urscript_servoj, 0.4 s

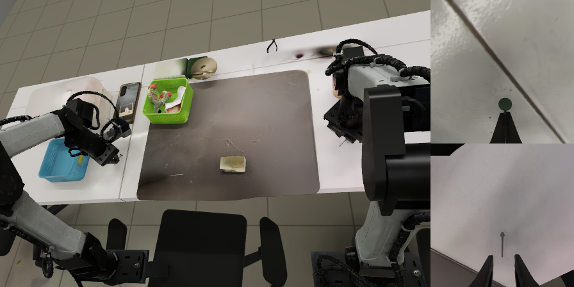R joints -2 105 65 -51 0 45, 310 -321 31, -1 0 -100, -73 -68 1, 25. L joints 10 108 64 -47 -1 46, 312 366 12, -1 0 -100, -59 -81 0, 1. Camera -27 -189 717, 44 27 -86, 4 -96 -28
servoj([-0.0353, 1.8326, 1.1398, -0.8952, -0.0025, 0.7846]) # right
rq_move(187) # right
servoj([0.1695, 1.8771, 1.1187, -0.8187, -0.0088, 0.8050]) # left
rq_move(252) # left

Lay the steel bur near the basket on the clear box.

rq_move(189) # right
servoj([0.1700, 1.8354, 1.1625, -0.9180, -0.0035, 0.8056]) # left
rq_move(255) # left
